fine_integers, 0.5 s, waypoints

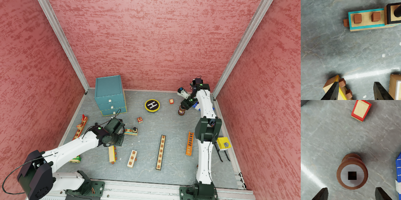R 530 -272 115, 22 24 -95, 72 -69 -1, 64. L 250 161 96, 32 -9 -94, -18 -98 4, 48. Camera -78 -48 896, 63 3 -77, 6 -100 1
52956,-27197,11546,-27325,-11688,-4495,6410,24978,16134,9627,30212,-2615,5123,4822

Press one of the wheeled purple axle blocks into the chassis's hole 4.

52957,-27199,11552,-27332,-11692,-4510,6416,20104,-2377,8081,30961,-2001,3773,4902
